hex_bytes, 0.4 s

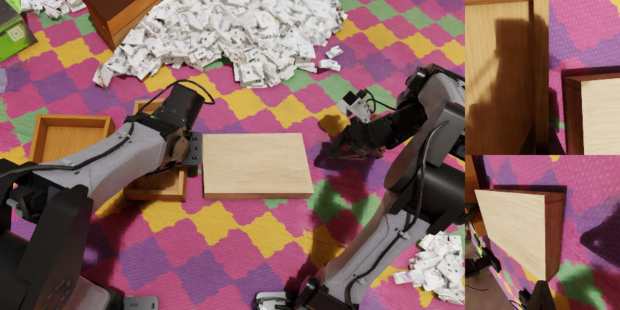R 266 622 318, -66 74 -6, 74 67 7, 0. L -57 662 325, 10 93 36, 99 -11 0, 10. Camera 716, 7 90 44, 100 -8 0

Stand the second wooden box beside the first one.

801807806800800800FFF7EE75082E7F8807807FFF
